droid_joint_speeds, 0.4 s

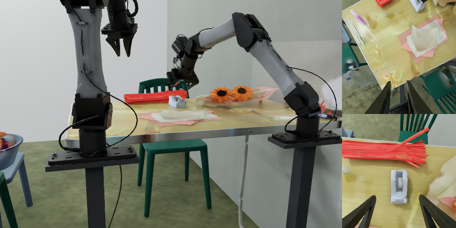R joints 24 137 118 -35 12 15, 567 -91 89, 62 6 -78, 10 -100 0, 87. L joints -20 84 91 -74 3 6, 299 192 245, 35 -18 -92, -46 -89 0, 32. Camera -709 325 262, 94 -28 -22, -28 -96 1

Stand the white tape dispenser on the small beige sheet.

[0.00, 0.12, 0.00, 0.13, 0.01, 0.01, 0.04, 0.00, 0.00, 0.00, 0.00, 0.01, 0.01, 0.65]
